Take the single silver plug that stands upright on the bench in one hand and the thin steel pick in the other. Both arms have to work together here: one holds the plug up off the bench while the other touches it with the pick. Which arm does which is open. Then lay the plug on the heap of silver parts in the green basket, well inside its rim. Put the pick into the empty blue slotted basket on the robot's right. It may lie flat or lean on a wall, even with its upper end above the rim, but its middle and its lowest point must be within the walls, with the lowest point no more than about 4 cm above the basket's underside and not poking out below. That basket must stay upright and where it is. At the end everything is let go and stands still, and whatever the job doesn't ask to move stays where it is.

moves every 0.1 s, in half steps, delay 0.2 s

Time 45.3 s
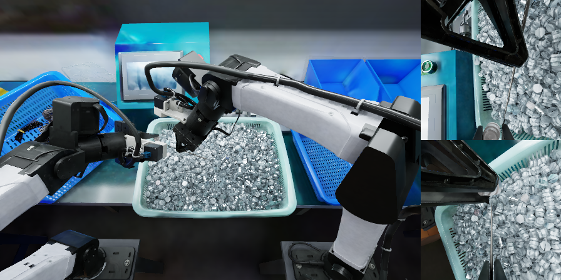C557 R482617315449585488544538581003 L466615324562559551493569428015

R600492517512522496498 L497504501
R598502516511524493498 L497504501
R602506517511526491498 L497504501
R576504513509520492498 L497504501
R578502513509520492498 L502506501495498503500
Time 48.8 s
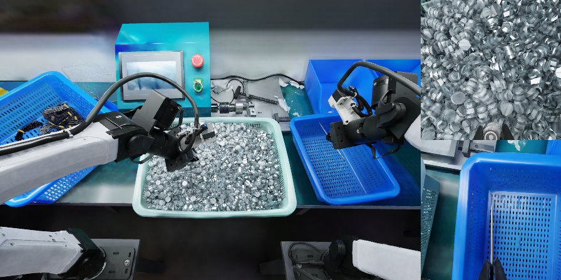C557 R586627333491589545598500519003 L490631320553583520530504405015

R546552488495502503498 L513500506492494499500
R534560486497500503498 L511498506
R529570489499500502498 L508496507
R533582484495502503498 L506496508
R516590478492500504498 L506496508
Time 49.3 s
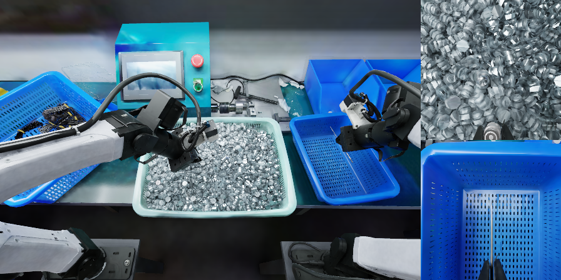C557 R596635335494588546599499514003 L492632319553583518533500406014

R504582480496498505498 L506494508
R495576477496498505498 L506494508
R496566475496498505498 L506494508
R495556477496498505498 L506496508
R495542477496498505498 L506496508
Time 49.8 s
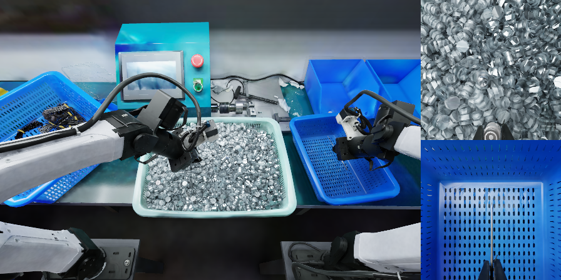C557 R600649335495589546599499512003 L492632319553583518534499406014

R495536477 L504496506
R496532480 L503498505
R496534480 L503498505
R495534477 L503498505
R495534477 L503498505
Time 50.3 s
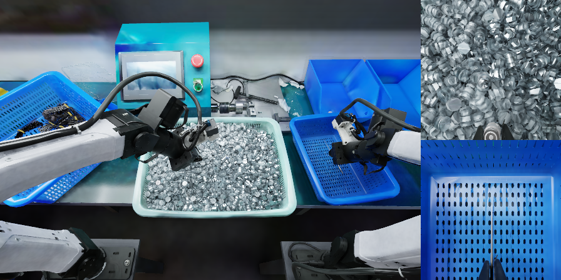C557 R600655335495589546599500513003 L492632320553583518534499406014

R495534477 L503498505
R495528477 L503498505
R495522477 L503498505
R495516477 L501498503
R496516480
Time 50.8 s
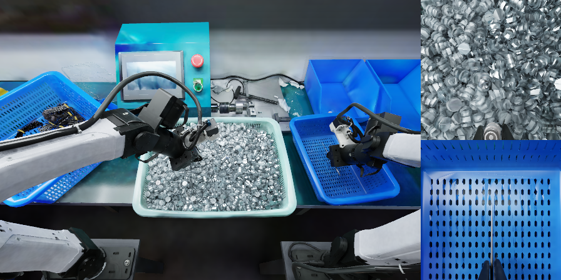C557 R600658335494589545599500513003 L492631320553583518534499406014

R496516480
R496516480
R495514477
R495514477
R495510484
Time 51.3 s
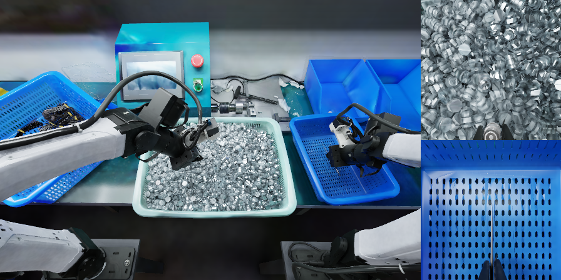C557 R600659334494589545599500513003 L492631320553583518534499406014

R497506489
R497506489
R497506489
R497506489
R497506489
R499504491
R499500496
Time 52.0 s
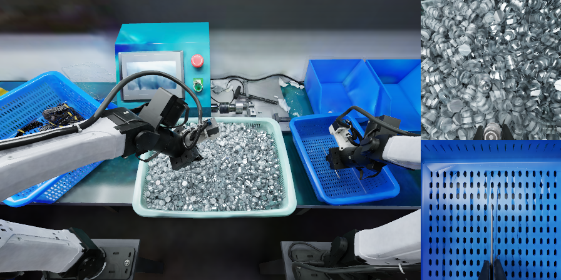C557 R599660333493589544599501513003 L493631320553583518534499406014

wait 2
R501500498 L499506502
R501504498 L499512502
R500504500 L499514502
R500506500 L500518500
R501508498 L497524497
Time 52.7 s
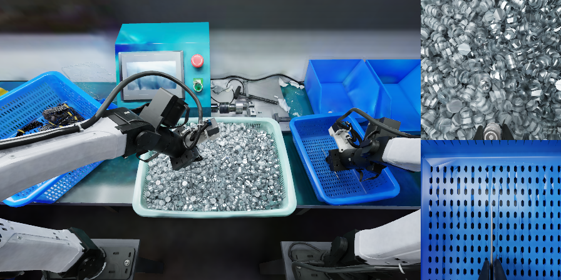C557 R599661332493589545599501513003 L493632321553583518534499406014

R499510497 L496528494
R499512496 L491534490
R499512496 L489540488494500504500
R499512496 L489538488494500504500
R497512495 L489538488
